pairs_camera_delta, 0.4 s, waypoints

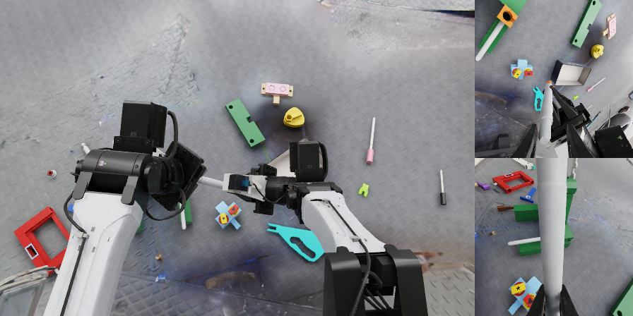R -9 66 725, -84 0 55, 12 -98 18, 15. L -77 35 618, 36 7 93, 52 -84 -14, 32. Camera 875, 0 -36 -93

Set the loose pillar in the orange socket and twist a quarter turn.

R: position x=+0 y=+0 z=+0 rotation rx=-0.1 ry=-0.2 rz=+0.0 grip=-15 | L: position x=-3 y=+4 z=+6 rotation rx=-1.1 ry=-1.2 rz=-0.8 grip=-1
